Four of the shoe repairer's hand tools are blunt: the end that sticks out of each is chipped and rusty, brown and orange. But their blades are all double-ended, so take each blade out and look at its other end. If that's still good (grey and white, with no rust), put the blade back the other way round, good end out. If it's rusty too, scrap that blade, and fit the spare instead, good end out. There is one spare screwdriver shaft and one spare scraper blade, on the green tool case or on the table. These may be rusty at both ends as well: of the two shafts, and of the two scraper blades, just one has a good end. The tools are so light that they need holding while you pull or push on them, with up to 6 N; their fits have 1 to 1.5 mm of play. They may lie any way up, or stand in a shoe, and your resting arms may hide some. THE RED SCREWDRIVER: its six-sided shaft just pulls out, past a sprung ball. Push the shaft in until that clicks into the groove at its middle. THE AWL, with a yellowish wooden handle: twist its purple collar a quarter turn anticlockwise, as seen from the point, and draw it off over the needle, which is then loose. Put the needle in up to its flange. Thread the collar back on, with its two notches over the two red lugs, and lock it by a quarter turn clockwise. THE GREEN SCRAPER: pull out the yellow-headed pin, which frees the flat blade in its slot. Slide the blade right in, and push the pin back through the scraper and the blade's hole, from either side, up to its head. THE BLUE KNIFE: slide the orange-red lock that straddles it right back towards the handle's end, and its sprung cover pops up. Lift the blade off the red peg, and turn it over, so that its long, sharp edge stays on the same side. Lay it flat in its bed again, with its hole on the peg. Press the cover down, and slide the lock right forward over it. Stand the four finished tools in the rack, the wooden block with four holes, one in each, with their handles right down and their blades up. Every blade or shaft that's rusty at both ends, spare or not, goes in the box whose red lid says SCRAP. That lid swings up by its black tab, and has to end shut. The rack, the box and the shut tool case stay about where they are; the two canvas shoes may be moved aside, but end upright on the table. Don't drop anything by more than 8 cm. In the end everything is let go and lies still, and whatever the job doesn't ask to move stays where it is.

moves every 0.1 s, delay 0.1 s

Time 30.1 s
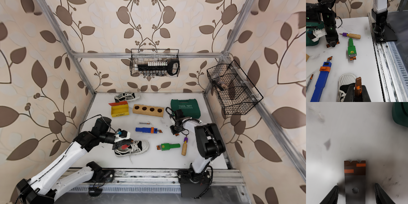C551 R546730359490596525592499539054 L473673313587550501496507400009

R500507496498499500460
R500507496498499499460
R502507496498499499464
R502507495498500498472
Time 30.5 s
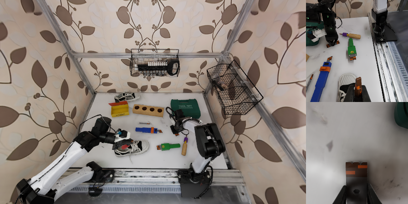C551 R545730359488596525592501540029 L473673313587550501496507400009

R502507495498500498472
R502507495498500498472
R502495495
R502483495
R503472495
R502460497
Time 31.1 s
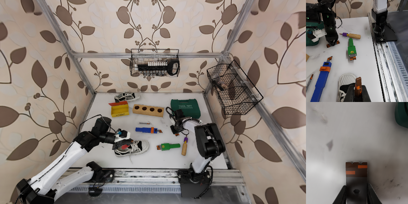C551 R545730358489597524592501540029 L473673313587550501496507400009

R501462501
R500469504
R501480502
R500485501
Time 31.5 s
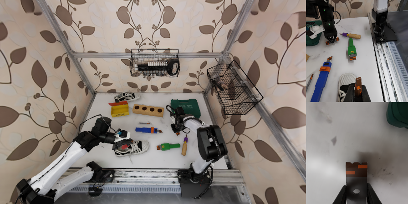C551 R546724357490597522592500540029 L473673313587550501496507400009

R499485503
R499484505503500501490
R499485506504501501490
R499488506504501501490
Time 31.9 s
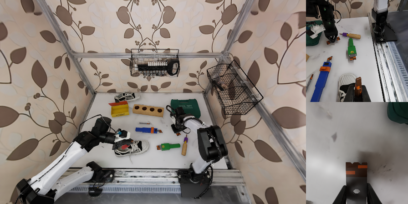C551 R546723357491597521592500540029 L473673313587550501496507400009

R499494503
hold
hold
hold
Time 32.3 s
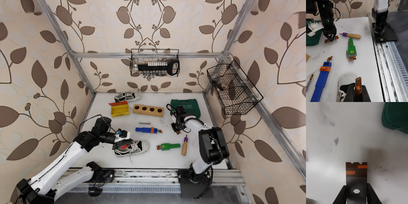C551 R546720358490597524592500540029 L473673313587550501496507400009

L489503509500501505492
L477506518499502510492
L469508523498503514492
L467513518497507516492
L465518511495509517492
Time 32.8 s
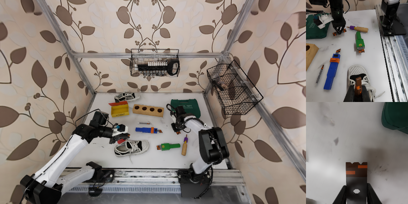C551 R546720358490597524592499540029 L467673321583556505500509400009

L464516507496510517492
R486494501 L463517509496509517492
R473487501500499500490 L463519509495509518492
R463482501 L463519509494508519492
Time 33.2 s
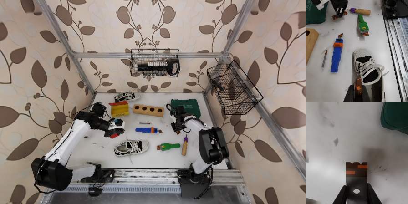C551 R545719358490596524592499539029 L455677331572570500495506400009

R458484499 L462519509493508519492
R459491496497500499490 L462519510493508519492
R461495494495500499490 L461519509492507519492
R461498494495501498490 L461520510492507519492
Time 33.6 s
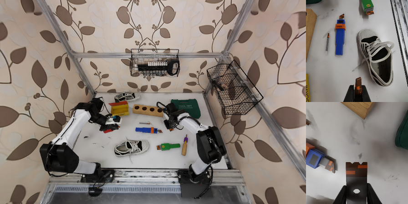C551 R530712361487595527590500543029 L444681340559581497490504401009

R461498495496501498490 L460519510491506520492
R460498496497501498490 L461519510491506520492
R460500495497501498490 L461520510491506520492
R460502496497501498490 L460521509490506519492
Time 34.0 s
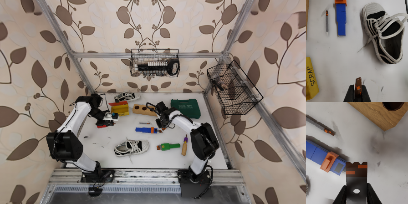C551 R516709361486596526590501544029 L433686348543590494486501401009

R460503497498501498490 L459521509490505519492
R460506497498501498490 L459521510490505519492
R460507497498501498490 L460520510490505520492
R460508497498500498490 L460520510489505520492
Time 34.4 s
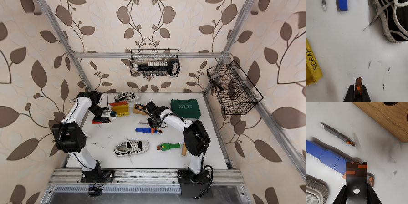C551 R501708361486596526589501545029 L422691357527596492484496401009

R460510498498500497490 L459521509489505520492
R460512497498500497490 L458522509489504520492
R460514497498500497490 L458522508489504520492
R475513496498500497490 L470515501490504515492
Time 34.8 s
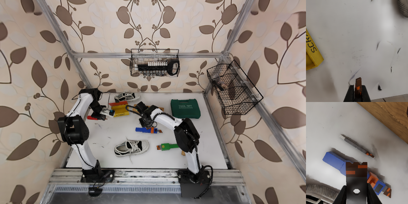C551 R487708362485595526589502546029 L411696365509599489482491402009

R475515496498500497490 L470516502490504515492
R473516497499500496490 L468517504490504515492
R463518499499500497490 L462521510490504517492
R472517496499499497490 L470519502489503514492
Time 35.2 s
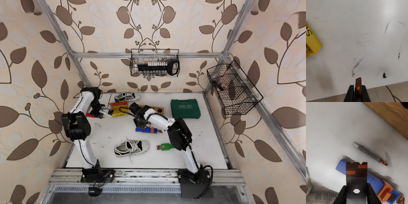C551 R476710363484595526588502547029 L402700371495599487482487403009

R474520494498499496490 L481513494492488512492
R473520495498500496490 L491506489495474511492
R465522499499500497490 L495502488498463511492
R462529496499499496490 L496502488499457511492
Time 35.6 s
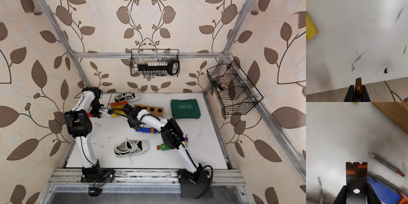C551 R467713363484595525588502547029 L397704374488598485490484402009

R465533493498499495490 L497503488499453511492
R467534493498499495490 L498503488500452511492
R482539493498499495490 L498503488501445512492
R496544493498500495490 L497503488502438513492
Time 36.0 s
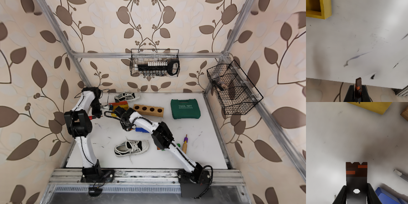C551 R451720364482595526587503549029 L397704374488598485538491408009

R506536493498500494490 L498503488502432514492
R504524497500500496490 L498503488503428515492
R499512500 L498503488503427515492
R499511500 L498504487503426515492
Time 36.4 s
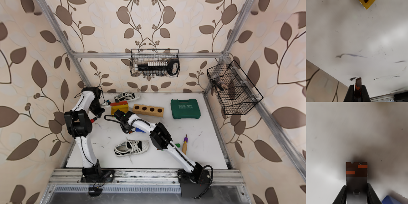C551 R451727362485596524587502549029 L397703374488598485586503448009

R501512498 L498504487503426515492
R502512497 L498504487503425515492
R502511497499500497518 L498504487503425515492
R501509497499500498518 L498504487503425515492
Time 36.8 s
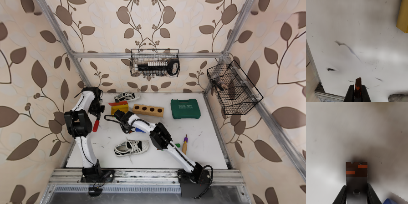C551 R451728363485596525587501548029 L397703374488598485598514517009

R500507497499500499516 L498504487503425515492
R500504498 L498504487503425515492
R501494497 L498504487500446512492
R502485497 L498504487497466508492
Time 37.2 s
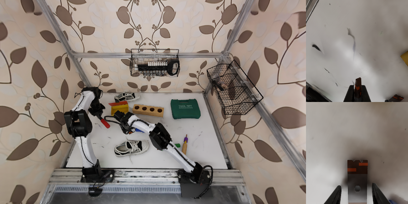C551 R451729362486596525587500549046 L397703374488598485568519571009

R503477496 L498504487495483505492
R503469496 L498504487494491504492
R510464496504495505512 L498504487493495503492
R519462494508490509512 L498504487493497503492
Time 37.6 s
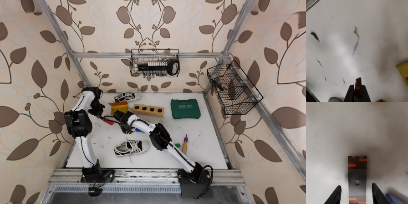C551 R452727361487596524587500549048 L397703374488598486544518588009

R525457494512486513507 L498504487493499502492
R513443505517483521500 L498504488493500502492
R505443511520482525500 L498504491494501501492
R506450513519481525500 L499504494496501501492
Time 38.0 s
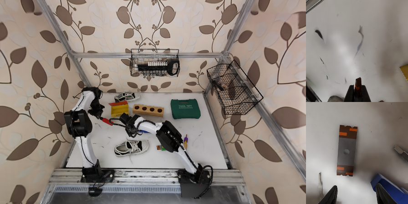C551 R464722354481594527581500559057 L396703372487597482542522588009

R510457511518481524500 L500503497
R509458509518480523500
R506459508518481522500 L515502498
R502459508517482521500 L529505498
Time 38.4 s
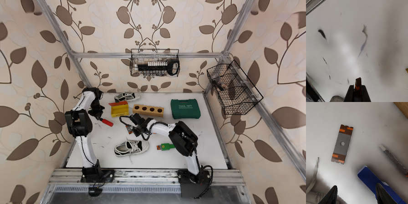C551 R471718354465588533573503569057 L396704371486597479541525587009

R501460507516483520500 L542506498
R497465506513487516500 L534501502503500499492
R499467504513488515500 L534499504505498499492
R501468503513487515500 L536499504505497498492
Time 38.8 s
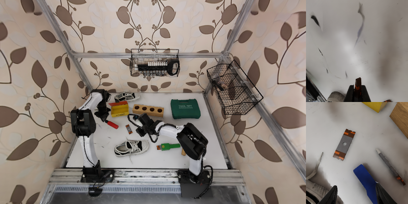C551 R476713354449578536562504578057 L407708368484595475544530585009

R508470501513486516500 L542501502505496498492
R511469502514486516500 L549502501505497497492
R510468502515485517500 L552503501505497497492
R508468500515484517500 L550503501504497497492
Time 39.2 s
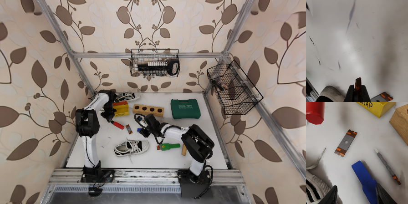C551 R481713353440572535554504584057 L418709368483596476544529585009

R501469501513487515500 L549504501504496497492
R496470502511490512500 L549506501503496497492
R492471502509493510500 L547507502503496497492
R493474502508494508500 L536505504503496496492
